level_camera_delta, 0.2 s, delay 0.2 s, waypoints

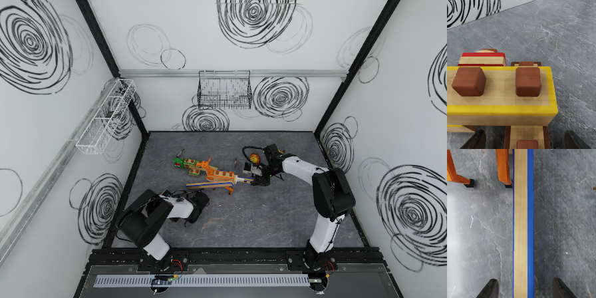R 159 831 480, -52 85 9, 13 -2 99, 46. L -254 861 363, -72 50 49, 57 1 82, 65. Camera 886, 0 77 64, 100 -1 0

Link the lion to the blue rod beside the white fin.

R500500500499500500457 L500499500500501500454
